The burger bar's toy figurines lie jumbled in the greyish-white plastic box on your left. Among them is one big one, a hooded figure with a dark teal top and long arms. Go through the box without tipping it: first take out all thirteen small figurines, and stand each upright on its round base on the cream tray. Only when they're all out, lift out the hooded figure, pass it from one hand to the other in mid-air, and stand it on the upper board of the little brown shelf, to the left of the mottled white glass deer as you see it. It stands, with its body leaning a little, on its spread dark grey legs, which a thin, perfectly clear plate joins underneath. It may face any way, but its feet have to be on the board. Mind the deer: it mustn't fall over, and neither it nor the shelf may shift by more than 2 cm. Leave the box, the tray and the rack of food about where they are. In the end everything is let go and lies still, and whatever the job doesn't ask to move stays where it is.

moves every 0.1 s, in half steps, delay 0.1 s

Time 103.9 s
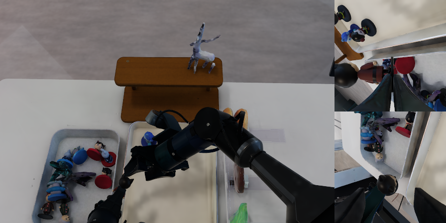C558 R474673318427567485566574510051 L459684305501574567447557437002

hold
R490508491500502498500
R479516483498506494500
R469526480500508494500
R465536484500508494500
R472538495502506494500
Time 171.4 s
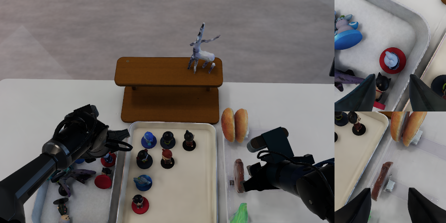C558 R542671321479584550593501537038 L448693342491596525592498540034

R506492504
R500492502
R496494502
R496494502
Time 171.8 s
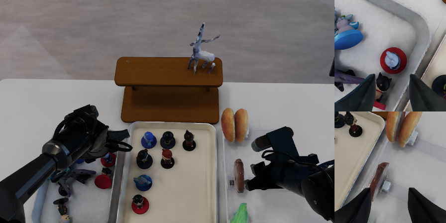C558 R543671321480583551593501536038 L448694342491596525592498540034

R496494502
R496494502
R496496500
hold
hold
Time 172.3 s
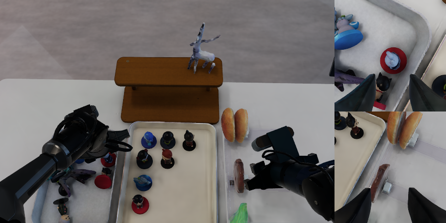C558 R543670321479582552593501536038 L448694342491596525592498540034

hold
hold
L498518506498492502500
L497536512498484502500
L495554518496480502500
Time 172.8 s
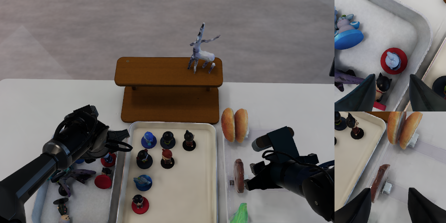C558 R543670321478582552593502536038 L448695342490596524591499542034

L495562524498480502500
L497554524500488500500
L499542522504494498500
L501526518
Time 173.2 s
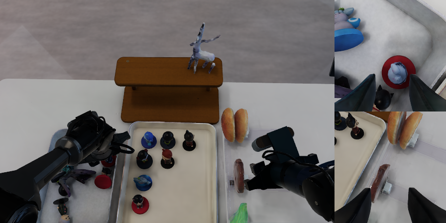C558 R543670321478582552593502536038 L446705344486597521586502551034

L501520512
L500514506
L500508502
L500506502
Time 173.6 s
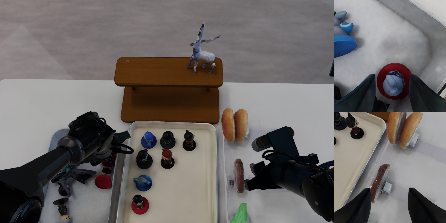C558 R543670321478582552593502536038 L446707346487597522586500551034

L500504502
L500504502500500500466
L502504502500500500466
L502504502500500500481
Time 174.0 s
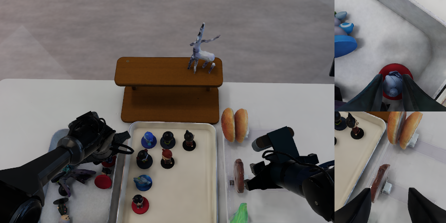C558 R543670321478582552593502536038 L446707346487597522586500551019

L502502502500500500483
L502502500500500500483
L502502500500500500483
L502492500
L500480500
L500456500
L500434500
L510414494500502500490
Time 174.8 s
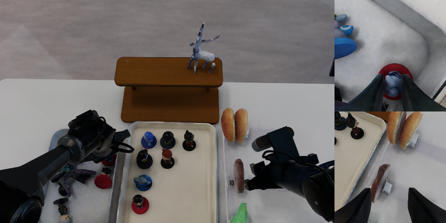C558 R543670321478582552593502536038 L446705347486596523586500551018

L519404487
L543420474500506498490
L566440463500512496490
L574456458500512496490
